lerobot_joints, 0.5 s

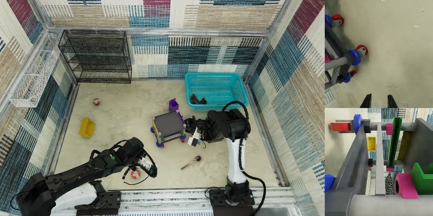R joints 10 131 48 83 -83 -91, 342 -75 78, -4 100 0, 1 0 100, 6. L joints -52 58 30 -25 -4 77, 179 100 93, 42 -42 -80, -66 46 -59, 19. Camera -168 33 982, 57 -3 -82, -2 -100 1
{"right_j1.pos": 9.9, "right_j2.pos": 131.2, "right_j3.pos": 47.7, "right_j4.pos": 83.3, "right_j5.pos": -82.6, "right_j6.pos": -90.8, "right_grip.pos": 6, "left_j1.pos": -51.7, "left_j2.pos": 57.9, "left_j3.pos": 30.3, "left_j4.pos": -25.1, "left_j5.pos": -4.4, "left_j6.pos": 77.2, "left_grip.pos": 21}

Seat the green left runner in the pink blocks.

{"right_j1.pos": 9.9, "right_j2.pos": 131.2, "right_j3.pos": 47.7, "right_j4.pos": 83.3, "right_j5.pos": -82.7, "right_j6.pos": -90.8, "right_grip.pos": 0, "left_j1.pos": -27.0, "left_j2.pos": 60.4, "left_j3.pos": 12.7, "left_j4.pos": 17.5, "left_j5.pos": 34.8, "left_j6.pos": 98.0, "left_grip.pos": 19}
